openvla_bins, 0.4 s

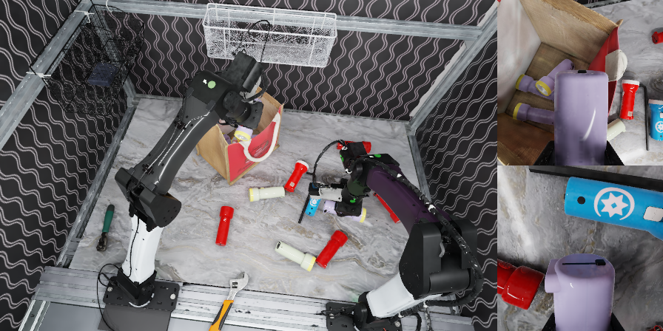R 282 131 860, -2 53 85, 28 -81 51, 36. L 1 -130 773, 25 4 97, 93 28 -25, 35. Camera 884, 2 -53 -85

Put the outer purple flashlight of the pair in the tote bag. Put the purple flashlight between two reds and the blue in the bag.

128 128 128 128 128 128 33 116 107 166 135 125 134 32
